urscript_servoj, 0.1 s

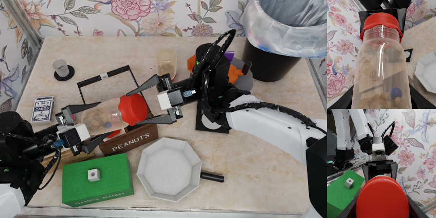R joints 34 105 70 30 -78 -39, 265 74 268, -37 93 -2, 77 32 56, 65. L joints 2 56 22 24 62 46, 261 165 221, 50 -86 -8, -71 -35 -61, 71. Camera 3 -1 710, 51 3 -86, 3 -100 -2
servoj([0.5932, 1.8406, 1.2230, 0.5262, -1.3565, -0.6728]) # right
rq_move(81) # right
servoj([0.0313, 0.9854, 0.3837, 0.4231, 1.0782, 0.8058]) # left
rq_move(65) # left

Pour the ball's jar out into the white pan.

servoj([0.5947, 1.8453, 1.2264, 0.5438, -1.3701, -0.6631]) # right
rq_move(110) # right
servoj([0.0319, 0.9852, 0.3865, 0.4194, 1.0762, 0.8071]) # left
rq_move(176) # left
